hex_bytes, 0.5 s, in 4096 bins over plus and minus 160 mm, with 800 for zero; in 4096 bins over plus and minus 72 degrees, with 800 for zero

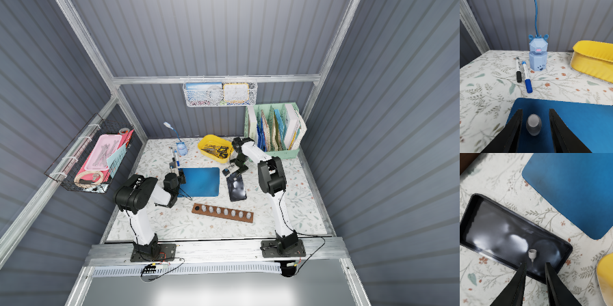R 22 839 518, -26 95 -17, -63 -3 78, 27. L -328 844 550, -12 33 94, 99 1 12, 41. Camera 892, -1 77 63, 100 1 0

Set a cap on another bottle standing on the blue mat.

7DF7D689881A804805B417CF7F88078017F28038E7
